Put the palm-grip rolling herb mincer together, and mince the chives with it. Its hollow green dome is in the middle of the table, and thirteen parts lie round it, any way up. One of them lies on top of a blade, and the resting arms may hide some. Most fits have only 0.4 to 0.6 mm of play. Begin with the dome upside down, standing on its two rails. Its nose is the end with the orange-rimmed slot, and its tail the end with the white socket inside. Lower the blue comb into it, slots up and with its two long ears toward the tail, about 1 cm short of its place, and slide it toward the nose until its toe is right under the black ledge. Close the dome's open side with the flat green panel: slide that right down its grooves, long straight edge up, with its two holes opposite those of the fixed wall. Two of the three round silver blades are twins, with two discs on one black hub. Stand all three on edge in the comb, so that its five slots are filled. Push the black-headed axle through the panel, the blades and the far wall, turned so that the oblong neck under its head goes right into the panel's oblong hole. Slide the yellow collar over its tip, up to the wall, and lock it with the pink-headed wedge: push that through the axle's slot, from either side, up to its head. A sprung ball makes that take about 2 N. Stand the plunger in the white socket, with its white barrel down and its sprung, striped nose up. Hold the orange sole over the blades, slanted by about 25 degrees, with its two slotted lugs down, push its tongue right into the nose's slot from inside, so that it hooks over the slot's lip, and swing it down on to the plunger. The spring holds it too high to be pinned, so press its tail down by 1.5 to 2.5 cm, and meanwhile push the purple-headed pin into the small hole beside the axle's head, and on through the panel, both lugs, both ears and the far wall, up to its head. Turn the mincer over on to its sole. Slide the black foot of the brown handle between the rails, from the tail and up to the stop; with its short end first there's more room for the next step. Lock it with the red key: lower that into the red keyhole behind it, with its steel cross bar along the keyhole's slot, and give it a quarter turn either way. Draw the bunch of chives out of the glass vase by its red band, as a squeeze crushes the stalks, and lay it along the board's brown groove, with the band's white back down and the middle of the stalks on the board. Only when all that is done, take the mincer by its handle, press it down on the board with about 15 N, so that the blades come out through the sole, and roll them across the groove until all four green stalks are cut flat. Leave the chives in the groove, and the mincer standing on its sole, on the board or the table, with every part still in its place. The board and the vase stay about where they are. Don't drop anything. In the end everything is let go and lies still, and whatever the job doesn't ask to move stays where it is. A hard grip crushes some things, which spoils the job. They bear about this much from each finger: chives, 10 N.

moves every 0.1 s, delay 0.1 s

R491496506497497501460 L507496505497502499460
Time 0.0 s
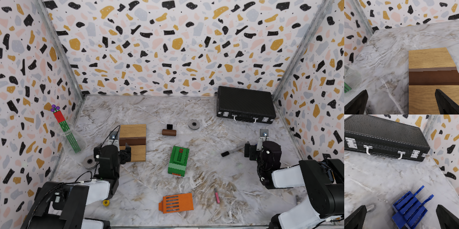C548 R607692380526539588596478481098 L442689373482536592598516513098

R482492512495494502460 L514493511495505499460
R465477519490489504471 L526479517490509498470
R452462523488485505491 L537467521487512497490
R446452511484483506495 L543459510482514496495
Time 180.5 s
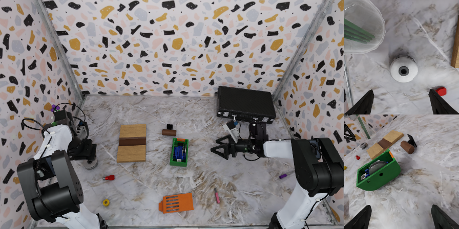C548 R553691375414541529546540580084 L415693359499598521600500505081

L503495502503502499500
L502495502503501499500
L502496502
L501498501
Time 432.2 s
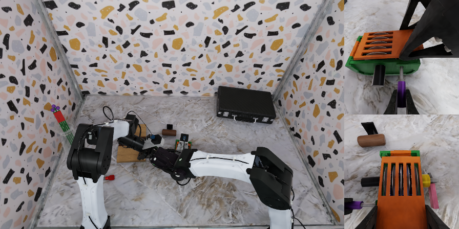C548 R516692359512572569598501482062 L496698363584551485481502402011

L498499500
L498500500
L498500499
L498500499
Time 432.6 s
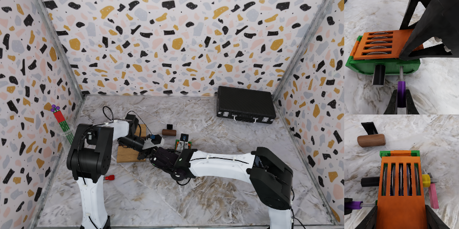C548 R516692359512572569598501482062 L496698363584552485482502402011

hold
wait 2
L504500498
L509500497
L513500497
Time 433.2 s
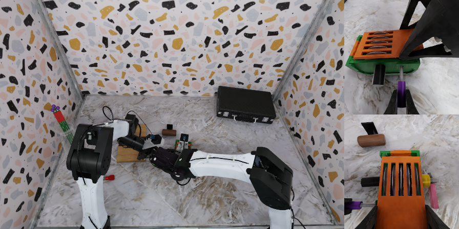C548 R516692359512572569598501482062 L496698363584552486482502402011

L515500498500500499490
L516501498
L517501498
L519501499
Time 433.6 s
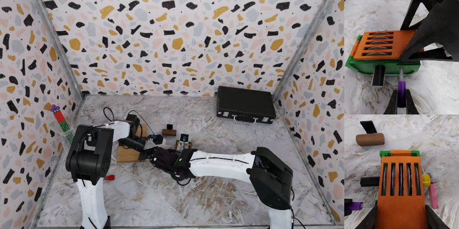C548 R517692359513572568599498483062 L497698362584553487484500401011

R498499501 L518501499
R496499502 L519501499
R495499502501500504490 L519501499501502498490
R494499502501500504490 L519500499501502498490
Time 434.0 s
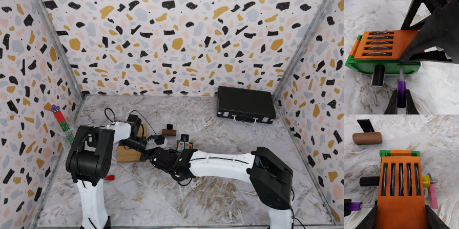C548 R518692358514572568598496483062 L498698362583554487485499401011

R494499502501501504490 L518500499501502497490
R495499502501501503490 L514500500502502497490
R496499502 L508500501501501497490
R497499502 L506500502501501497490
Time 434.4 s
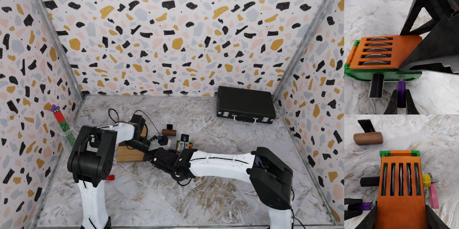C548 R518693358514572568598498482062 L502698361583554486483500401011

R497498502 L506500502501501497490
R497499502 L506500502501501497490
R498499501 L505500501
L503500501
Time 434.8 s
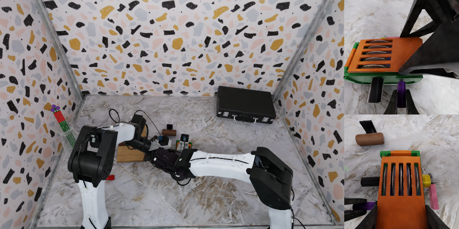C548 R517692359512572568598500482062 L503698362583554486483501402011

L502500501
hold
hold
hold
hold
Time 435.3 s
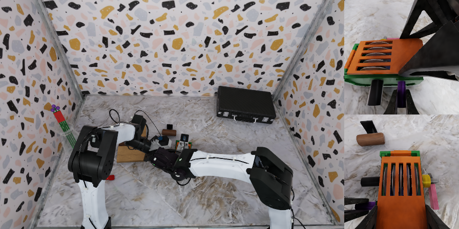C548 R517692359512572568598501482062 L503698362584553486483501401011

hold
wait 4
L502500500500500499519
L502499501500500499519
L502499501500500499516
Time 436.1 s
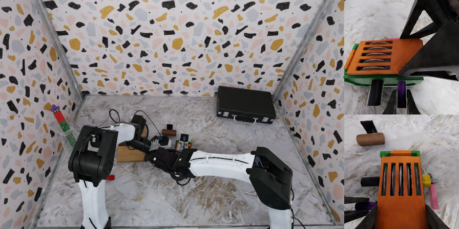C548 R516692359512572568598500482062 L503699361584553485483500401021

L500496501
L500494501
L500494501
L499494501
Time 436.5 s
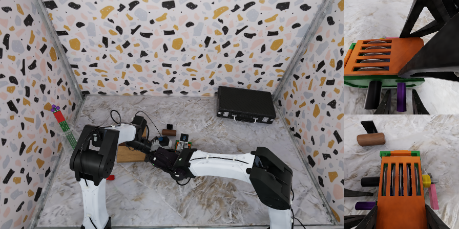C548 R516692359512572568598500482062 L503699361584552485483499402029

L499495501
L499495501
L500495501
L500495501
L500495501
L500496501
hold
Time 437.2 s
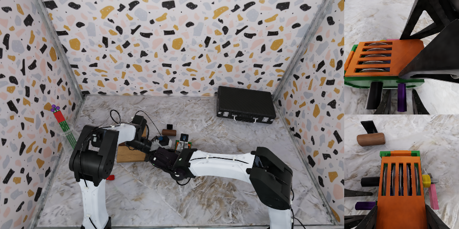C548 R516692359512572568598500482062 L504698362584552485483500402029

hold
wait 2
R501498500498499499490 L489495503
R502495500495499499490 L478489505
R501492499492499500490 L467480508501500500500
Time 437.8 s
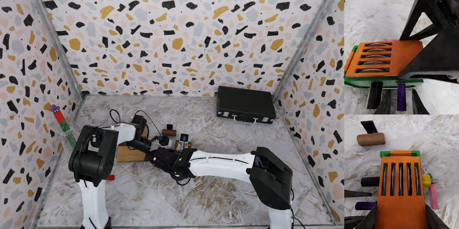C548 R516692359512572568598500482062 L503698361584552485483500402029

R501491499489499500490 L459473510
R501489498489499501490 L461457512503501500500
R502487498490499501490 L465444513504502500500
R503476498493499500490 L470431512503500501500
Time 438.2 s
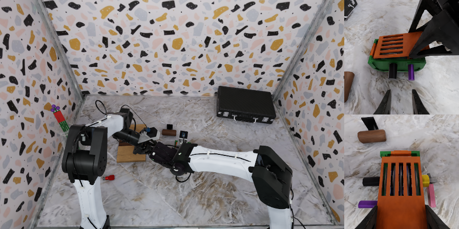C548 R516690358511578562599499483062 L491688368585552490486504401029

R503463499496499500490 L473426508500498502500
R509449512501503506490 L479437504490488502500
R515438525505507512490 L484449504481479501500
R525432539510512519490 L495470505471471499500
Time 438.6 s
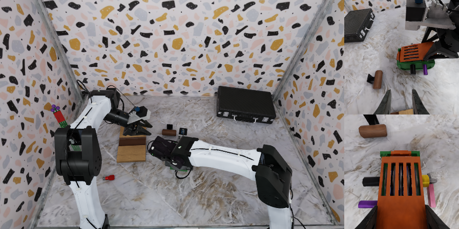C548 R516685358510583555598500482062 L483663375585552500495508400029

R532423547514514526490 L502483512466466496500
R531417550517515532490 L507488519464464492500
R529419550519514535490 L509490522463463488500
R523430547519512539490 L511485524464463484500
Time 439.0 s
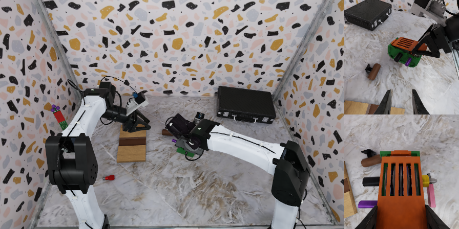C548 R526673370504581558593518468062 L483658377586550510524478405029

R517438545519510542490 L513480523465465481500
R507445542518506548490 L514472521466467478500
R497442543519502554490 L514467520467470476500
R484442536519494560490 L513464517467473474500
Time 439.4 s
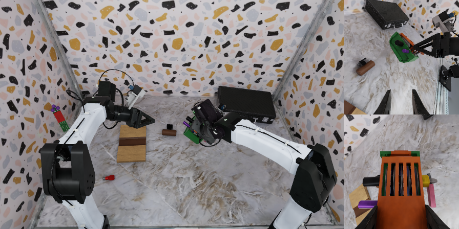C548 R537669382487576563575549456062 L486653381588541525547437438029

R474438530520488564490 L513462515467475472500
R470434516521481565490 L512460510467478471500
R468427505523475565490 L512458507467481470500
R475417490525470561490 L511455503467485468500
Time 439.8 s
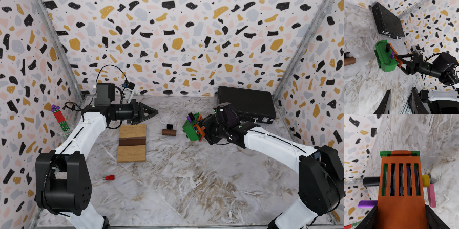C548 R538677386453564561544577453062 L490645382590528533536410477029

R480408479528467557490 L511455500467487468500
R484401475531469548490 L521478506471491471500
R486400473533471539490 L531500513475493474500
R485403479533477528490 L539528520485495482500
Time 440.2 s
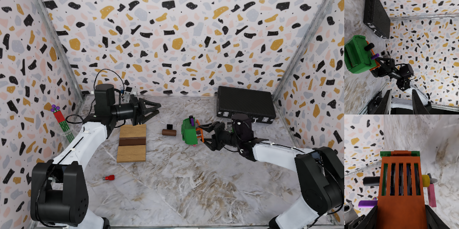C548 R538678381427542553519588456062 L494638380593515535513401508029

R487411485531482520490 L540546527492494489500
R490420489529487515490 L531544528499493494500
R493430491526490512490 L522532524505492497500
R495435493524492511490 L510510520508492497500
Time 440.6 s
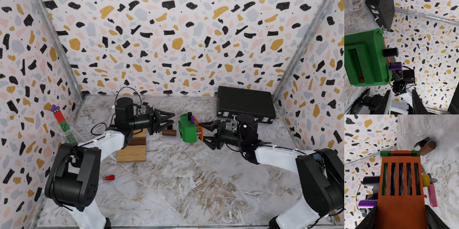C548 R535670379417528548510593464062 L507654382594511531503404526029

R496438493524492510490 L503499517509492498500
R497441494523493509490 L499497515508493499500
R497451496520494508490 L499502513505494500500
R497464498516496506490 L499504512504494500500
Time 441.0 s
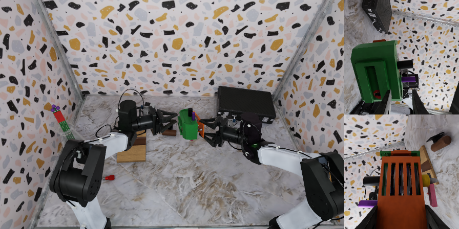C548 R534661377414519547507596473062 L509654383594508533501402522029

R497478501511498504490 L499504512503494500500
R499487503507500502490 L500505510503495500500
R500492504505502501490 L500505507501497500500
R501495504503502500490 L501503503
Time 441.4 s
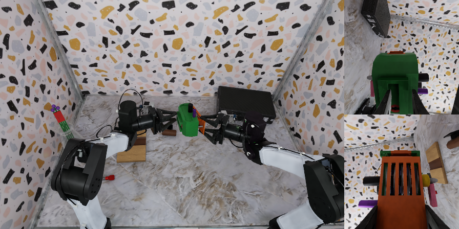C548 R533655377411511544504598483062 L509655386592507538500402519029

R501497504
R501498504
R501499504
R500498503
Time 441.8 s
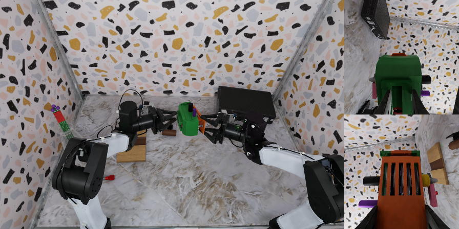C548 R534655377411511545503599483062 L509655386592506538499402518029

R500499503
R500499502
hold
hold
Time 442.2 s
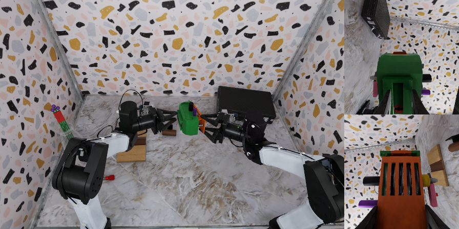C548 R534655377412511546503599484062 L509655386592507538499402518029

hold
hold
hold
hold
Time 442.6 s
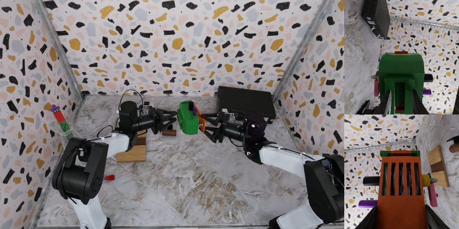C548 R534654378412510546503599485062 L509655386592507538499402518029

hold
hold
L500500500500500500540
L499500500500500500540
L499500500500500500540
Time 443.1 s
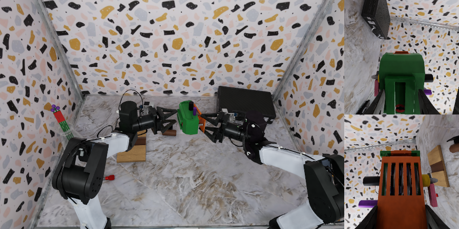C548 R534654378412510546503599485062 L509655386592507538499402518058

L499500500500500500527
L499500500500500500518
L499500500500500500505
hold
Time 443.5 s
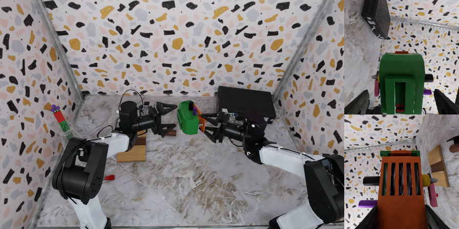C548 R534654378412510546503599485062 L509655386592507538499402519095

hold
L501501498501500499500
L504502497502499498500
L509501498503499497500
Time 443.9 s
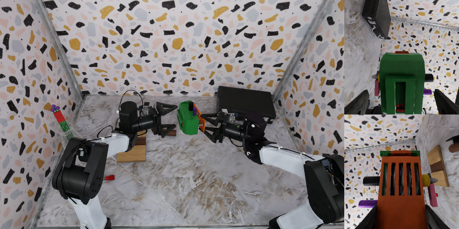C548 R534654378412511546504599484062 L509656386592507538499402519095

L514497502504499497500
L512494504504498498500
L510492506504498498500
L509490508505498499500
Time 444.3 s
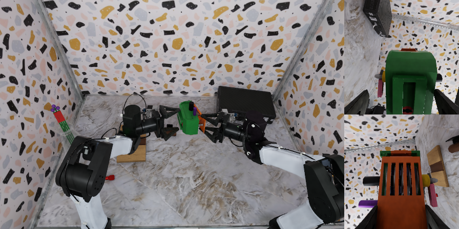C548 R534654378412511547504599484062 L512659385593506537498402521095

L511490508505498499500
L512489508505499499500
R498499498 L513488508505499499500
R497499497 L515488507505500498500
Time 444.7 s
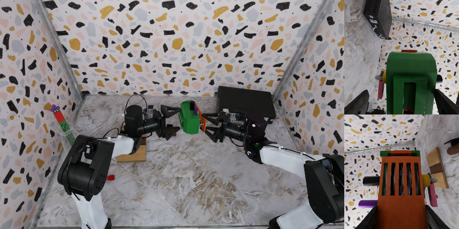C548 R535655379413511548504599484062 L513659386592507539498402521095

R496499496 L515488506505500498500
R495499495501497501490 L513488504504500498500
R494499494501496501490 L511487502504501499500
R494498493501496501490 L511488502504501499500
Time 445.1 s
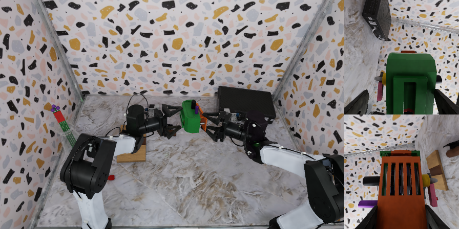C548 R536655380414511550503599483062 L515659388591506540497402520095

R494499493501496501490 L511488501504501499500
R494499494501496501490 L511488501504501499500
R494500494501496501490 L509490501504501499500
R494501493500495500490 L507494500
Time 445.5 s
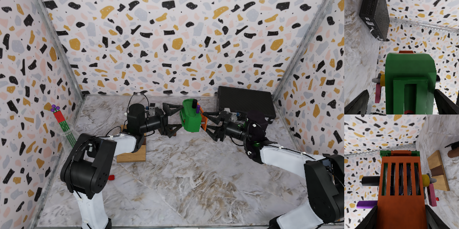C548 R536654380414510551502599484062 L515658388591505541497402518095

R494503493500495499490 L507496499
R494504492499495499490 L507497499
R494503492499495499490 L506497498
R494504492499495499490 L506497498
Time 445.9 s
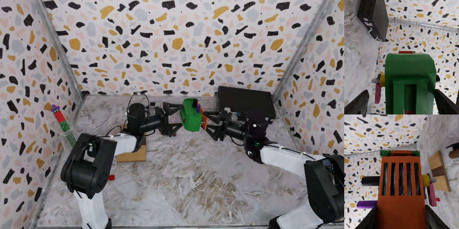C548 R536653380415510551502599485062 L516657389591504541497402518095

R494504492499495499490 L506497498
R494503492499495499490 L506497498
R494504492499495499490 L506497498
R494504492499495499490 L506497498
R494504492499495499490 L506497498
R494504492499495499490 L506497498
R494503492499495499490 L506497498
R494504492499495499490 L506497498501502500460
R494504492499495499490 L506497498501502500460
R494501492500495500490 L506501496500502501460
R494503492500495499490 L505501495500503501460
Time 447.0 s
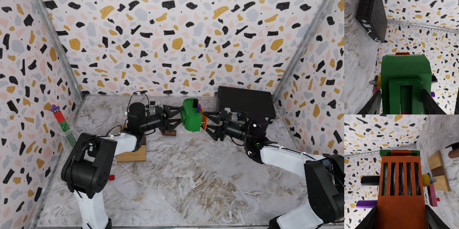C548 R536654380415510551502599484062 L516656389591503542496401516058

R494503492500495499490 L505501495500503501460
R494503492500495499490 L505501495500503500460
R494503492500495499490 L505501495
R494503492500495499490 L505501495
R494503492500495499490 L505501495
R494503492500495500490 L505501495
R494503492500495500490 L505501495
R494503493500495499490 L505501495
R494503492500495499490 L506501495
R494503492500495499490 L505501495
R494503492500495500490 L505501495
R493503492500495499490 L505501495
R494503492500495499490 L505501495
R494503493500495499490 L505501495
R494503492500495499490 L505501495
R494503492500495500490 L501501498500501500540
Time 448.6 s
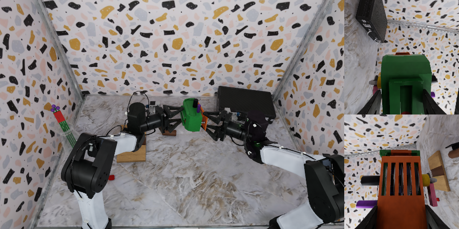C548 R536654380415510551502599484062 L516656389591503542496401516058

R494503492500495500490 L497501502500500500540
R494503492500495499490 L495501500500500500533
R494506493498496499490 L493498498
R494507493498496499490 L490498496
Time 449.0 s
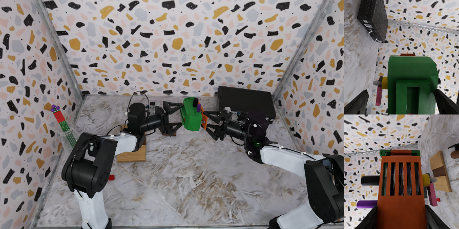C548 R536652380414508551501599486062 L516657390591504542496402517097

R494507493498496499490 L487498495
R495507493498496499490 L486498493
R497506495498497499490 L486498492
R499505497 L486496491
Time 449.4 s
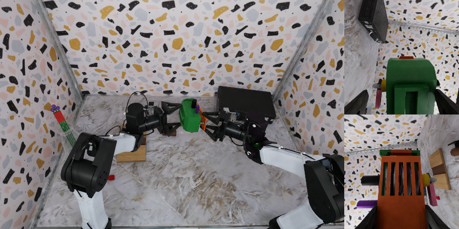C548 R535653379413509549502599485062 L514658390591504542496402517097

R500503499 L487494491
R501502500 L487494492
R502502502 L487494493
R503503503 L488494494
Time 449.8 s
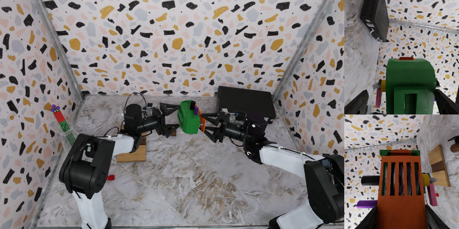C548 R534653378412510546503599485062 L513658388591504541496402518097

R503502503 L489494495
R503503504 L490494496
R503502504 L490494497
R503502504 L490494497
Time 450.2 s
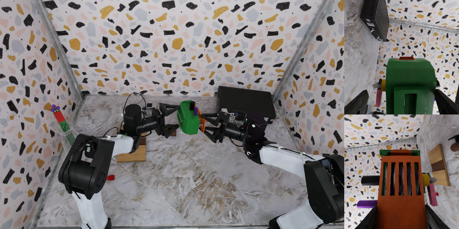C548 R534653377411510545503599485062 L512658388591504541496402518097

R504502504 L491493497
R505502505499503500490 L494493498
R506503507499504500490 L496494500
R508503510499506500490 L498497500
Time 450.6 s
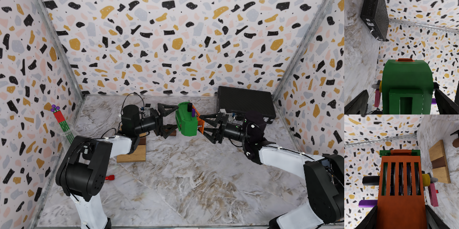C548 R532653375409509541504599485062 L511657387591504541496402517097

R511502514499509499490
R510500514500509500490
R509499512500508500490
R508498510500506500490
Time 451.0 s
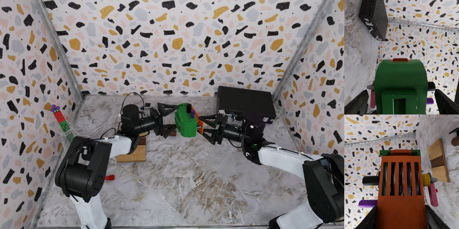C548 R532654376410510542504599485062 L511656386591503541496401517097

R505498506500504500490
R502498502
hold
R499498499
